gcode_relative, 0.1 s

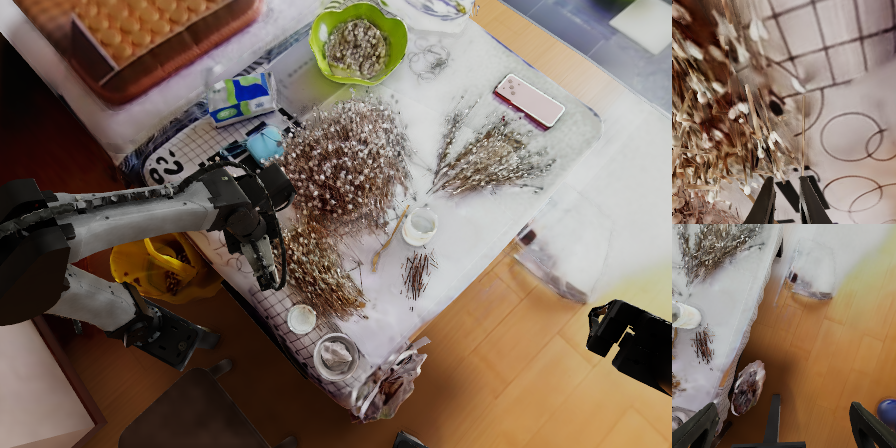R 280 -361 311, 47 -2 -88, -3 -100 1, 93. L 243 184 32, 6 -3 -100, -70 71 -6, 19. Camera 95 -54 786, 31 15 -94, 43 -90 0

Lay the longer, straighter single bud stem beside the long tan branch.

T2 G91 G1 X-0.3 Y-0.1 Z-0.6 A0.0 B0.2 C0.2 S19.4
